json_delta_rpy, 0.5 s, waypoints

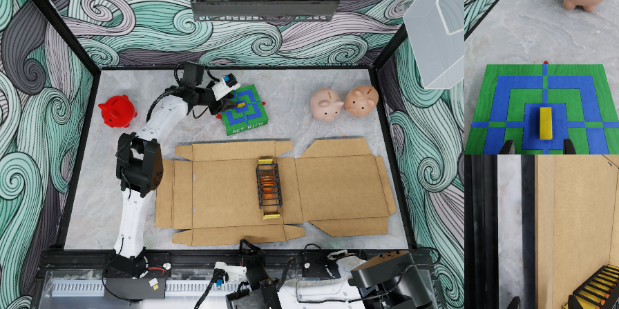R 52 -22 50, 68 30 -67, 70 3 72, 33. L 542 11 88, 26 -77 -59, -94 -33 1, 34. Camera 39 10 893, 35 0 -94, 0 -100 0

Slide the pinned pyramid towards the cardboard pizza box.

{"right": {"position": {"x": 19.2, "y": 0.8, "z": -20.6}, "rotation": {"roll": 0.0, "pitch": -0.2, "yaw": 0.2}}, "left": {"position": {"x": 3.5, "y": -27.5, "z": -24.0}, "rotation": {"roll": -0.9, "pitch": -0.3, "yaw": -1.1}}}
